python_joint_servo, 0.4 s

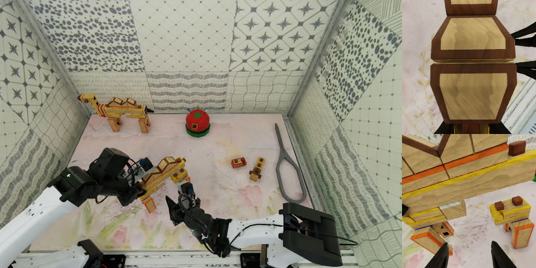R joints 76 80 27 38 36 25, 192 29 153, 76 61 -23, 55 -79 -28, 50. L joints -37 62 65 -63 6 12, 197 137 202, 31 -39 -87, -77 -63 1, 31. Camera -107 -68 869, 63 0 -77, -1 -100 0
right.servo_j([1.321, 1.393, 0.471, 0.668, 0.623, 0.435])
right.gripper.move(0.050)
left.servo_j([-0.645, 1.078, 1.128, -1.100, 0.111, 0.212])
left.gripper.move(0.031)

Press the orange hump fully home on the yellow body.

right.gripper.move(0.049)
left.servo_j([-0.647, 1.086, 1.134, -1.047, 0.071, 0.207])
left.gripper.move(0.000)
